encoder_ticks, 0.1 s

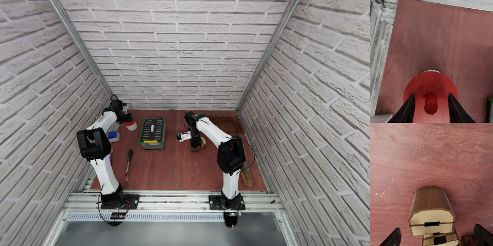R joints 28 114 100 -72 1 -71, 349 -123 109, 4 2 -100, 99 16 4, 94. L joints 10 125 107 -39 0 0, 546 400 98, 51 9 -86, 17 -99 0, 45. Camera -52 -55 810, 62 -1 -78, 0 -100 1
2365,3343,3182,1224,2054,1235,94,2161,3475,3262,1599,2048,2049,45

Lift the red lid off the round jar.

2365,3343,3182,1223,2054,1235,95,2163,3475,3250,1600,2052,2050,46
